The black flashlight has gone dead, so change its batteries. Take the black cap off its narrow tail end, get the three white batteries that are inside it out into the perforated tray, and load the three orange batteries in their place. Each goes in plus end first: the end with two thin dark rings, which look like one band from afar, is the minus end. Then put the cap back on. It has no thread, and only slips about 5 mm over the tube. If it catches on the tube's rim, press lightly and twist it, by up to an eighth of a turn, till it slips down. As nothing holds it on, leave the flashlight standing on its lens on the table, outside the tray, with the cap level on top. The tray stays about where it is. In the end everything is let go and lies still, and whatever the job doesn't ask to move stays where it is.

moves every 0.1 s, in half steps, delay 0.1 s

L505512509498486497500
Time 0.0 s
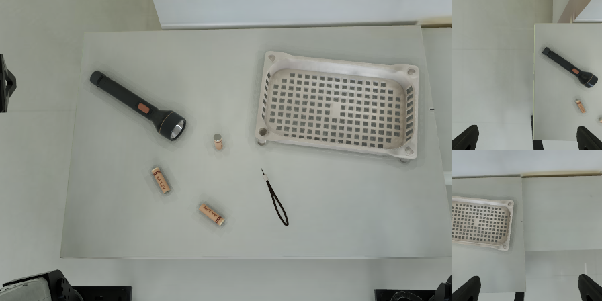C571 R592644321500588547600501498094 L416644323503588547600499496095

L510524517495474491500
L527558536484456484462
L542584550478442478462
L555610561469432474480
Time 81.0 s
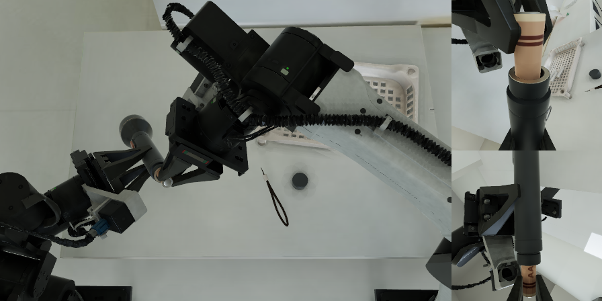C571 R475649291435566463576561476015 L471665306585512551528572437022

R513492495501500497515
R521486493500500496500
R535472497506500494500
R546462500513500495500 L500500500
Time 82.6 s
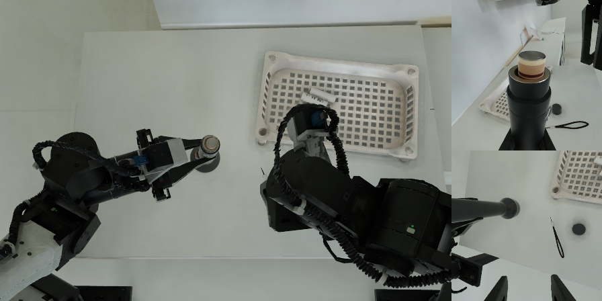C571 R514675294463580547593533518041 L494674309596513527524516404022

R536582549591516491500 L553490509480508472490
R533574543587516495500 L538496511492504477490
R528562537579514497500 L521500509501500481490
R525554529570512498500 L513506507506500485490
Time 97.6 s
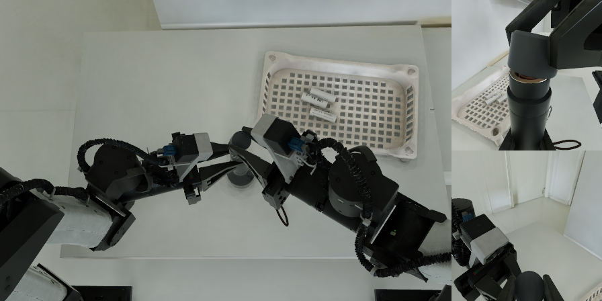C571 R498664310420518557557500582026 L502684310597505522522503403022

R492506502
R492508502499500498504
R492506502
R492506502499500498490
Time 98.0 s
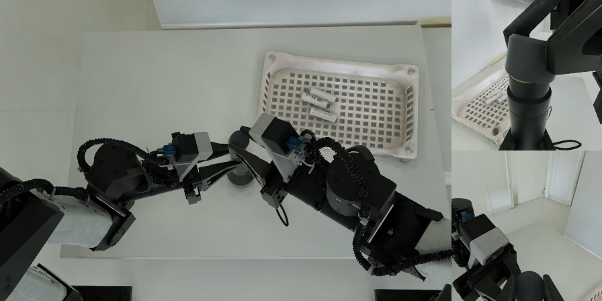C571 R497664310419518556557500582026 L502684311597505523523503403022

R494504501
R496500500499500498504 L499504498
R496500500 L499504498
R496500500499500498490 L499504498
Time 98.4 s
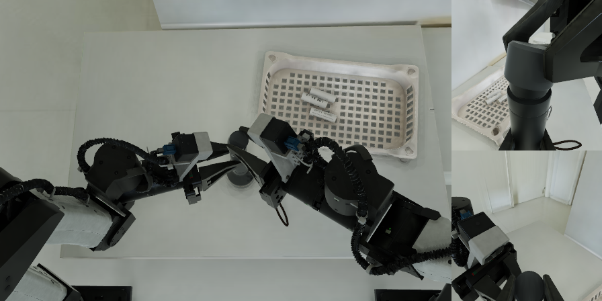C571 R497665311419518556557500582026 L502684311597505523523503403022

R496500500 L499504498
R496500500499500498504 L499504498
R496500500 L499504498
R496500500499500498490 L501504497
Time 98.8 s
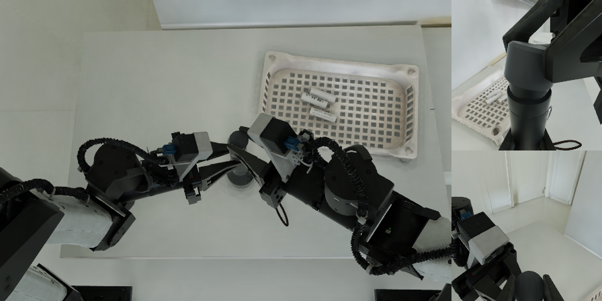C571 R497665311420518556557500582026 L502684311597505523523503403022

R496500497 L501504497
R496500497499500498504 L501504497
R496500497 L501504497
R496506497497498495490 L501504497
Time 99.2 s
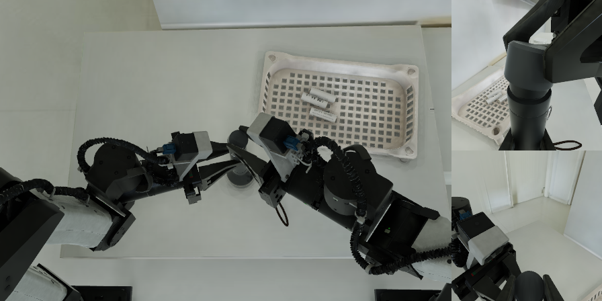C571 R497665311420519557558500581026 L502684311597505524524502403022

R498514497495498491490 L500504496
R498518497491498489504 L500504496
R500524496489498485500 L502504495
R501526493488498482500 L502504495
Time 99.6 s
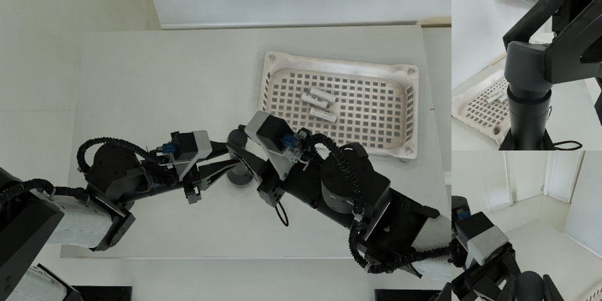C571 R496665311421521557558500581026 L502684311597505524524502403022

R502528492486498478490 L502504495502504503490
R504528491485498477490 L502504492504506503490
R503528489483498477504 L502504492504506503490
R505526488483498477500 L502504492504506503490
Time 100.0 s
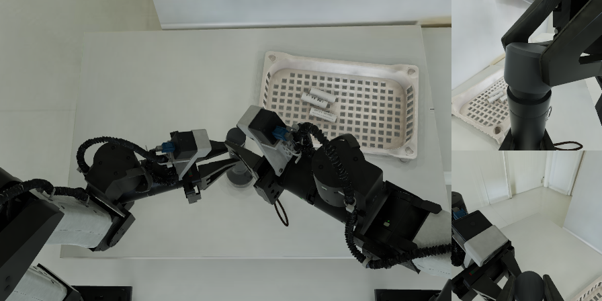C571 R496665312422529556559500581026 L502684311597505525525501403021

R505524488484498479490 L502504492504506503490
R506522490487498480490 L502504492504506503490
R506518490489498484504 L502504492504506503490
R506514490490498487500 L503504494504506503490
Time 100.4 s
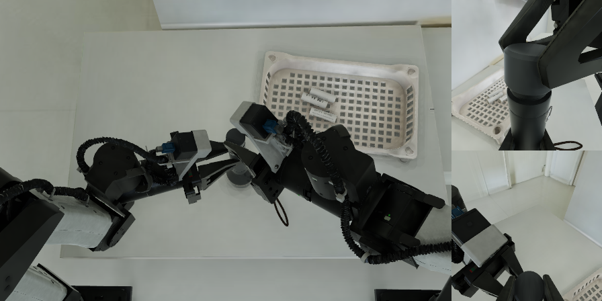C571 R496666311425537554558499581026 L502684311597505525525501403021

R506510490492498490490 L503504494502506503490
R507506492494498494490 L502504495
R507502492497498495504 L503504496
R508502493 L503504496
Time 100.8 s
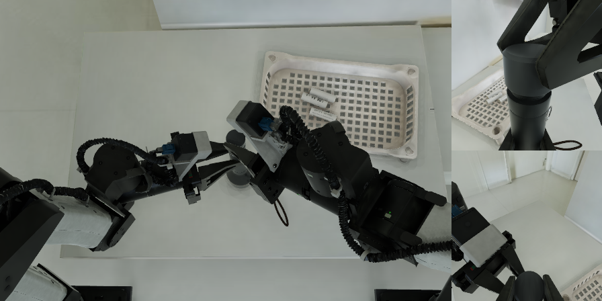C571 R496666311426541553558499581026 L502684311597505524524502403021

R506502494 L503504496
R506502494499498498490 L503504496
R506502494 L503504496
R506502494499498498504 L503504496
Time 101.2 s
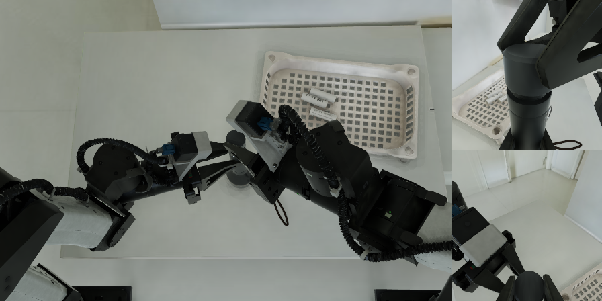C571 R496666311426542553558499581026 L502684311597505524524502403021

R506502494 L503504496
R506502494499498498490 L503504496
R506502494 L503504496
R506502494499498498504 L503504496
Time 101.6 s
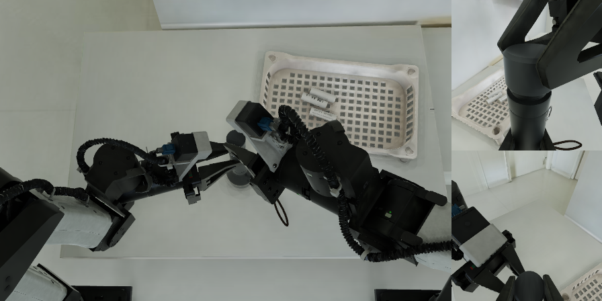C571 R496666311426542553558499581026 L502684311597505524524502403021

R504502495 L501504497
R504502495 L501504497
R503502498498500501490
R503502498
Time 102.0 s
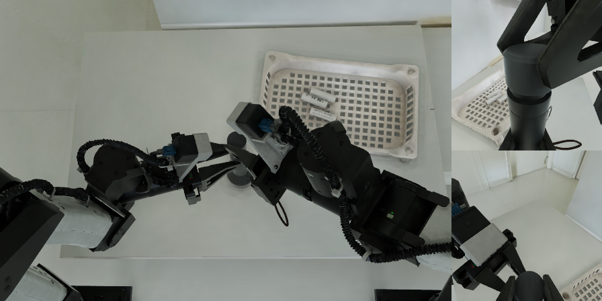C571 R496666310426542552557499582026 L502684310597505523523504403021

R503502501500502500504
L500504500
L500504500
R503502501500502500490 L500504500
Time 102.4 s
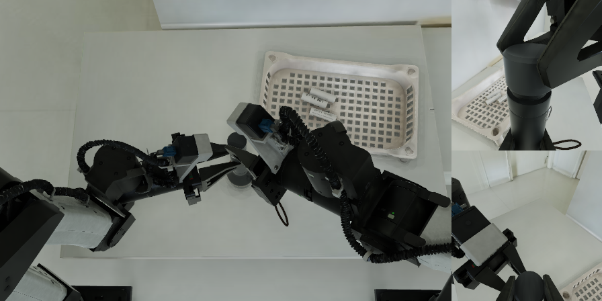C571 R496666310426542552557499582026 L502684310597505523522504403021

L500504500
R503502501500502500504 L500504500
L501504502
L499504503
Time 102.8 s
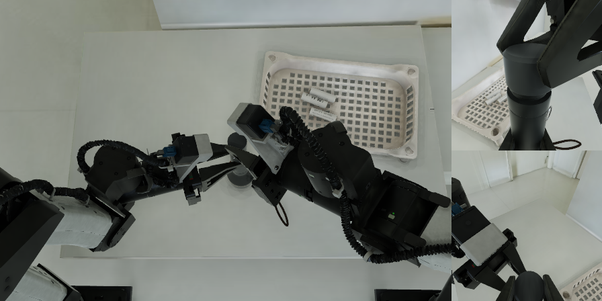C571 R497666310426542552557499582026 L502684310597505522522504403021

R501502502500500500490 L499504503
L499504503
R500502500500500500504 L499504503
L499504503
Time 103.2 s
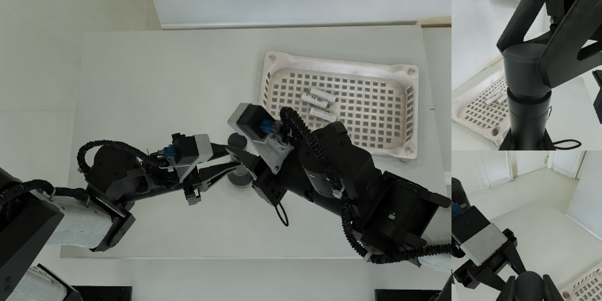C571 R497666310426542552557499582026 L502684310597505522522504403021

R501502502500502500520 L499504503
R501502502500500500520 L499504503
R500500500500500500514 L499504503
R497490502 L499504503
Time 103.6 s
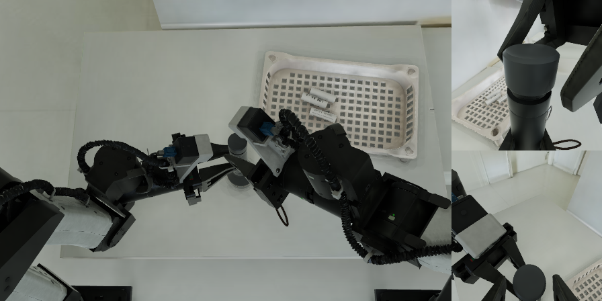C571 R497668309427545551557499582045 L502684310597505522522504403021

R507482496501500502500 L499504503
R518476488 L499504503
R531464478 L499504503
R538456474 L499504503
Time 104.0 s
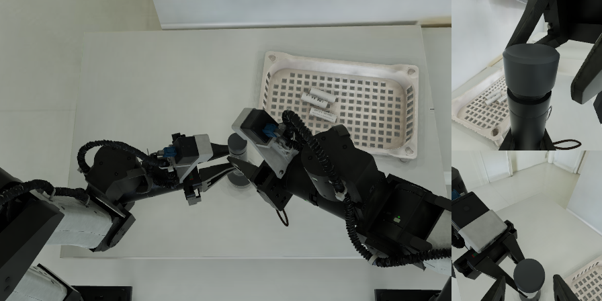C571 R499667308427545551557499582046 L502684310597505522522504403021

R531462478 L499504503
R523470485501500502500 L499504503
R510482494 L499504503
R503484498 L499504503
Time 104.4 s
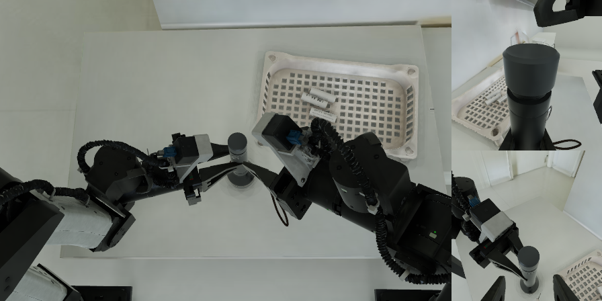C571 R504661304426543552557499582046 L502684310597505522522504403021

R499486503 L499504503
R497484504 L499504503
R497482504 L499504503
R497482504 L499504503
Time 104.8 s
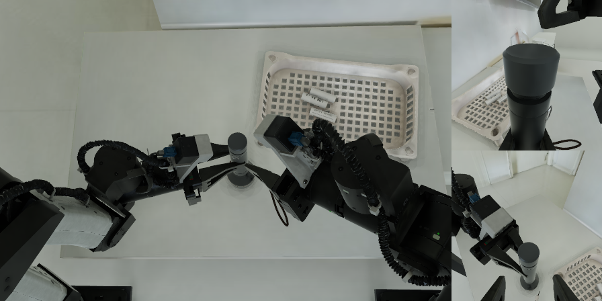C571 R505662304426544551557499582046 L502684310597505522522504403021

R497482504 L499504503
R497482504 L499504503
R497482504 L499504503
R497482504 L499504503
R497484504 L499504503
R497488504 L499504503
R498494501 L499504503
L499504503
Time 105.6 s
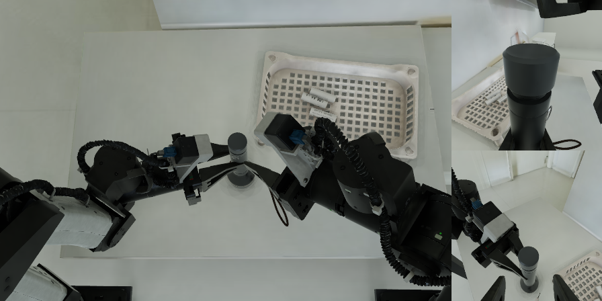C571 R504660304426543552557499582046 L502684310597505522522504403021

L499504503
L499504503
L499504503
L499504503
L499504503
L499504503
L499504503
L499504503497500502514
L499504503497500502511
R500500500 L499504503497500502509
R500502500499500498500 L503478505508500493500
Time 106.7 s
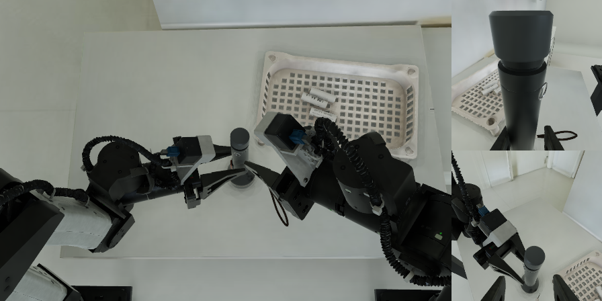C571 R504660304426543552557499582046 L502689309597511522522498402032

R508500493 L500464509515500489524
R516496489498500497500 L498462508515500489524
R528486480 L488462502515502489513
R538482474495502496500 L478464494515504489500
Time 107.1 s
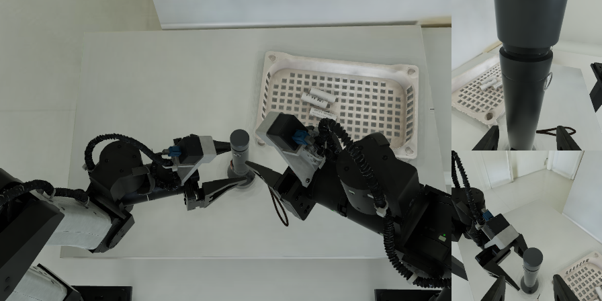C571 R505658304425541552557499582046 L501690309597513522522497403055

R537484477494502494500 L458466487513506490500
R534492483494502494500 L447462479513508490500
R522508490493502492500 L439456477511508491500
R514520492492502490500 L436460472508508493500
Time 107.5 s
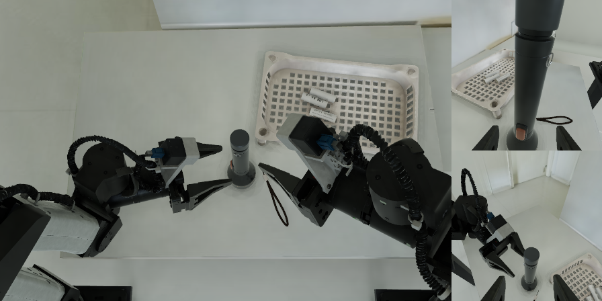C571 R510651301424538553557499582046 L493689308597512523524495403055

R510522497492502490500 L443452472509508495500
R508520498493502492500 L452448476510508497500
R508518498494502494500 L468446484514508497500
R508518498494500494500 L478452489516506496500
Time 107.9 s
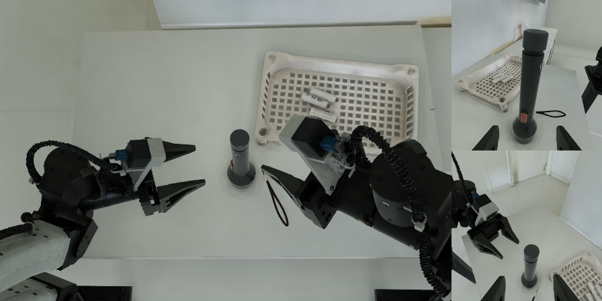C571 R510651300424539553557499582046 L485683306597509524524496403055

R508518498494500494500 L490470494512504498500
R506516499494502494500 L496474497512504498500
R503512498 L499476498515504498500
R502506499 L498474501517504497500
